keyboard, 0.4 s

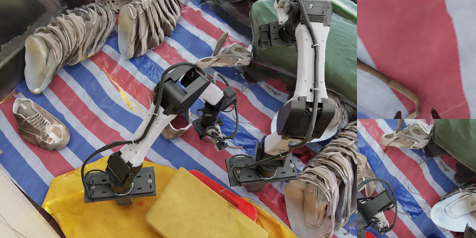R 292 772 735, -8 88 48, 99 2 12, 92. L 108 1202 659, -8 99 -6, -85 -10 -51, 25. Camera 1232, 1 85 52, 100 -1 0

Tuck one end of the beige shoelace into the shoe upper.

L> a5 f10 s4 i1 j4
